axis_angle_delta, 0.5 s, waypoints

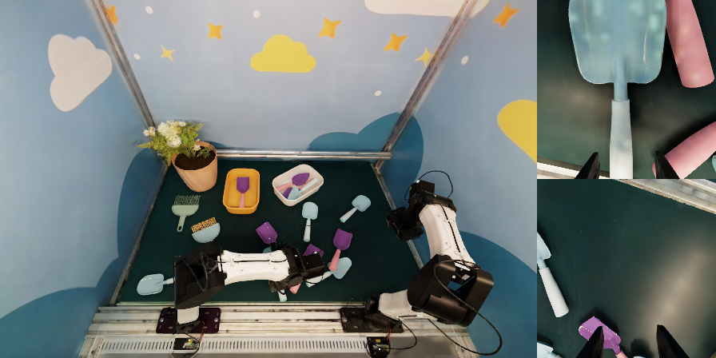R 264 -425 151, 19 -11 -98, -93 -35 -14, 44. L 117 -1 51, 18 5 -98, 28 -96 0, 43. Camera -116 70 872, 65 -3 -76, 0 -100 3

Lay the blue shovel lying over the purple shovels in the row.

right position: -0.1 0.3 -0.5; rotation: 0.94 0.35 0.06 2.2
left position: 0.0 0.1 0.1; rotation: 0.89 -0.45 0.09 1.1; gripper: 4.4
